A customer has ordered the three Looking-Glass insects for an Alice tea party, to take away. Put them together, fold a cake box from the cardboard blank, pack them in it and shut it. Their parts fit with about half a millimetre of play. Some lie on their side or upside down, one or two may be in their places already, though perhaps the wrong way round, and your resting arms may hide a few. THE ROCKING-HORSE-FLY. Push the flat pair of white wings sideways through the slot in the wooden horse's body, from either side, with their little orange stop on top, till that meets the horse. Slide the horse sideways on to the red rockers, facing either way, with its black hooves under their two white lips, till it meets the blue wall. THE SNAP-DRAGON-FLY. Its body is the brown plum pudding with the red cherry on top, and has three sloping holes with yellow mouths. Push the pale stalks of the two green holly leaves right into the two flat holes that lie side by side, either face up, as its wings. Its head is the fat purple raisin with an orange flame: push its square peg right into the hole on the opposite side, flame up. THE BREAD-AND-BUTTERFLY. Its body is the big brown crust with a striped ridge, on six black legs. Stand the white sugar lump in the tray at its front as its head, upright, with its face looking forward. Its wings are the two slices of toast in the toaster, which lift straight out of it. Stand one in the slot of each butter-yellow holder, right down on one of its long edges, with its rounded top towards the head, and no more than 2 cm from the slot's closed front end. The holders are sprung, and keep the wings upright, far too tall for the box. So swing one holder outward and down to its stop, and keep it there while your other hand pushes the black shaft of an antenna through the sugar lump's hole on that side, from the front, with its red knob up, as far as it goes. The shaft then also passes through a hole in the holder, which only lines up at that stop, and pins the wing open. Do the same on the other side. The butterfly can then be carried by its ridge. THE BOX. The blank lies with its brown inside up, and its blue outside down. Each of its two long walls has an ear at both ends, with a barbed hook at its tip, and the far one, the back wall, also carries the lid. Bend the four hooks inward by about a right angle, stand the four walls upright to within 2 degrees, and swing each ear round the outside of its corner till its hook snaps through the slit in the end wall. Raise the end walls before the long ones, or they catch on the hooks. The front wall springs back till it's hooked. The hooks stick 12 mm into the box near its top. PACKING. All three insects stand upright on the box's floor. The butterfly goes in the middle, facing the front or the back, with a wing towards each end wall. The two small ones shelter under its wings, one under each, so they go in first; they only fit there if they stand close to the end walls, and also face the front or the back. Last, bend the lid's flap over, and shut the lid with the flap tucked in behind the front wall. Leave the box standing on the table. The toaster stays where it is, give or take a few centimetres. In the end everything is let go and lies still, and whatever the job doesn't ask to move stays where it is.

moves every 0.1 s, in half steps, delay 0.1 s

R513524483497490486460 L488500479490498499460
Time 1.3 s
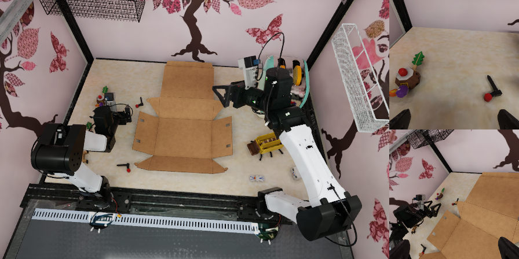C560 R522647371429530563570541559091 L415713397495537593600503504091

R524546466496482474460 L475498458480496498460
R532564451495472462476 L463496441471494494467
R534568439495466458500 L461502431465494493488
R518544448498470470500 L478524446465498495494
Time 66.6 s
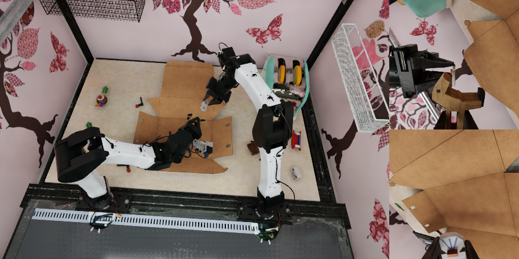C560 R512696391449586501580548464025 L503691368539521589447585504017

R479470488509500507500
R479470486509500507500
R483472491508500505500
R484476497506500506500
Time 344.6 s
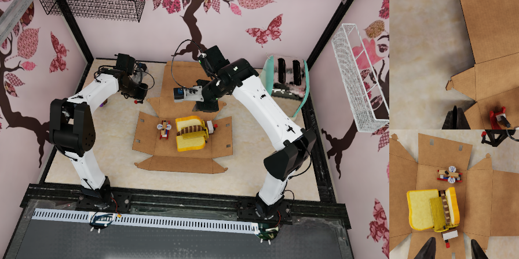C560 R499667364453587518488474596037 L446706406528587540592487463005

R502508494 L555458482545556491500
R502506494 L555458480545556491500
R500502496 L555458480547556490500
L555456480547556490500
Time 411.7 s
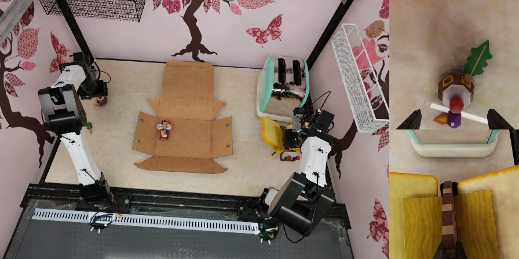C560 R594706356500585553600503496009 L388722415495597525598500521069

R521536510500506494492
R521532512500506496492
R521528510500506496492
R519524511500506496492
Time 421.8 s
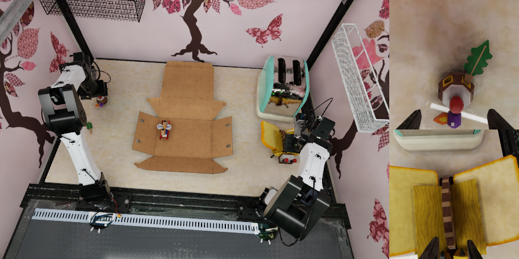C560 R597709352506585553600499491030 L388722415495597525598500521069

R494502500
R496500502
R496500502
R496500502
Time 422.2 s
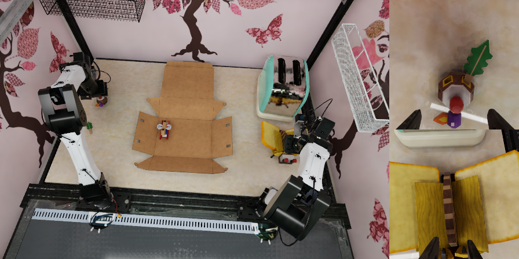C560 R597710351505585552600499492030 L388722415495597525598500521069

R496500502
R496500504
R496500504
R498500502
R498500502
hold
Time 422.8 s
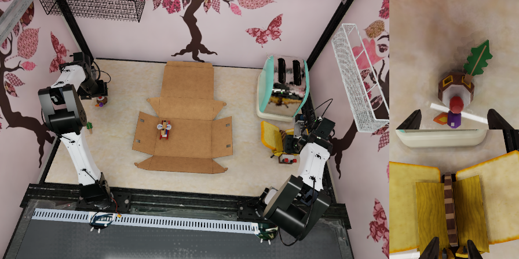C560 R596709352504585553600500492030 L388722415495597525598500521069

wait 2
L500514504
L501526508
L501536510500502500500
L501544508
L500544506
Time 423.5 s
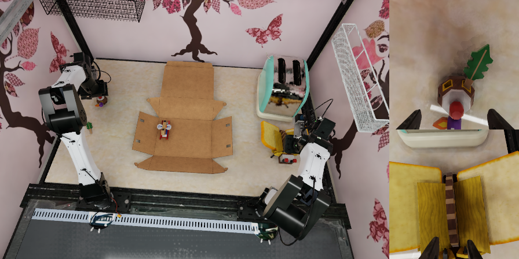C560 R596709352503585553600501493030 L388724416494597526598500521069

L500534504
L500528506
L502526506
L502530506498504500500
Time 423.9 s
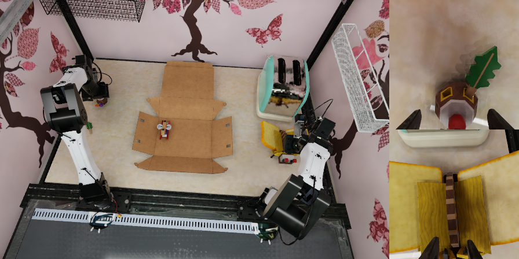C560 R596710352503585553600501493030 L388727417494597525598500521069

L502534504
L502532502
L504524502
L504518502
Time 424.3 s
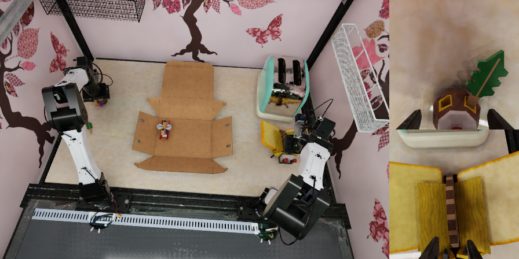C560 R596709352503585553600501493030 L388730418494597525598500521069

L504516500
L504516498
L504516498
L504516498
L504516498
L504516498
L504516498
L504516498
L504516498
L504514498
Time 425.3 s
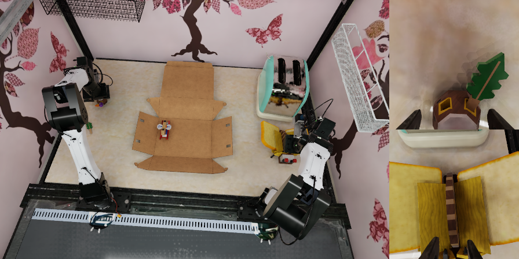C560 R596709352503585553600501493030 L388730418494597525598500521069

L504510498
L504504500
hold
hold
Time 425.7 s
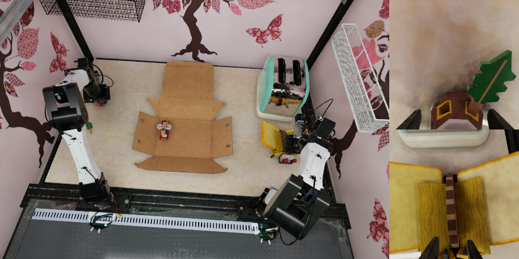C560 R596709352503585553600501493030 L388732418495597524598500520069

L502500500500500500494
L502500500500500500494
L502500500500500498488
L502500500500500500488
L502500500500500500488
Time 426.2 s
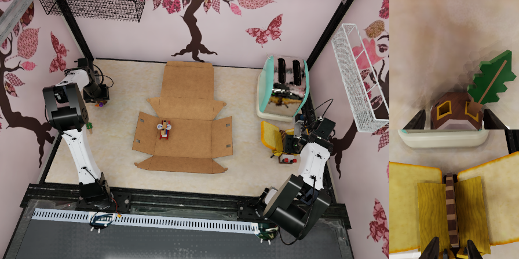C560 R596709352503585553600501493030 L388732418495597524598500520057

L502500500500500500488
L502500500500500500488
L502500500500500500488
L502500500500500500494
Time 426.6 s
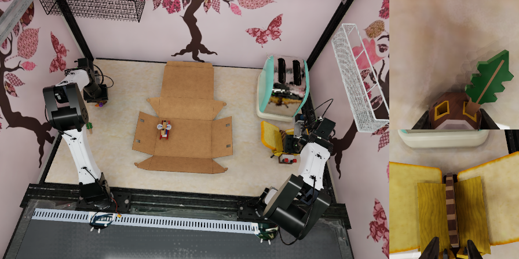C560 R596709352503585553600501493030 L388732418495597524598500520048

L502500500500500500494
L502500500500500500494
L502500500500500500504
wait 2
L500466500
L500434500
L500402500
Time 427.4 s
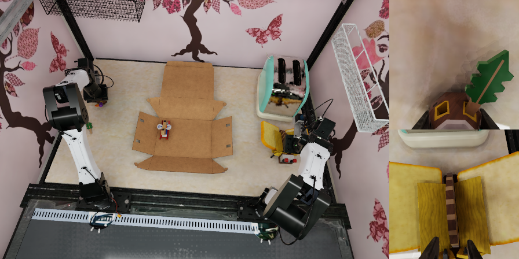C560 R596709352503585553600501493030 L388732417495597523598500520048

L498374504
L494392504
L496420496
L497444492
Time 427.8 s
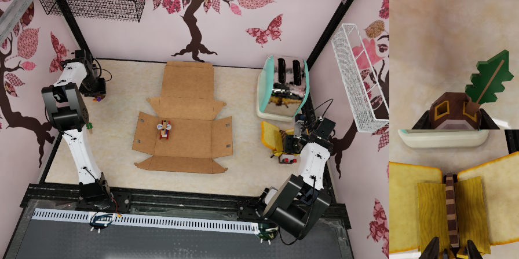C560 R596709352503585553600501493030 L389723419495597522598500519048

L496450494
L494448502508498501500
L494448504510498501500
L492446507510498503500
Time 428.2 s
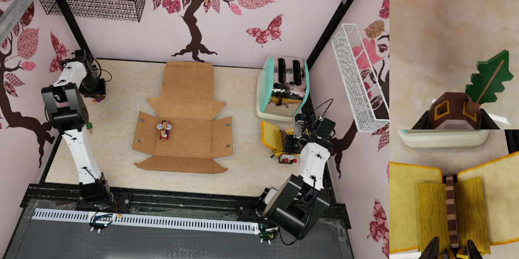C560 R596709352503585553600501493030 L389723417496598520598500519048

L492446507510498503500
L492446507510498503500
L494446506510500501500
L494446506510500501500
L493450509510500503500
L493454511510498503500
